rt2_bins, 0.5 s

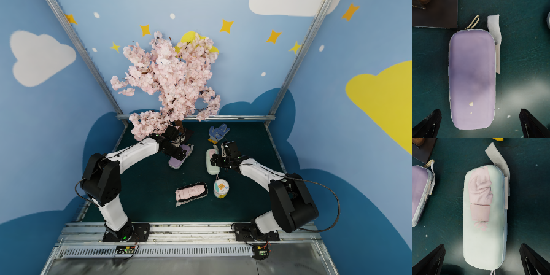R 344 -140 85, 46 37 -81, 5 -92 -39, 90. L 390 106 98, 32 -18 -93, -44 -90 2, 89. Camera -52 -54 803, 63 -2 -78, -1 -100 2

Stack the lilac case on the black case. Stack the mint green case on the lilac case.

0 128 128 128 128 128 128 0 129 129 128 128 129 128 0
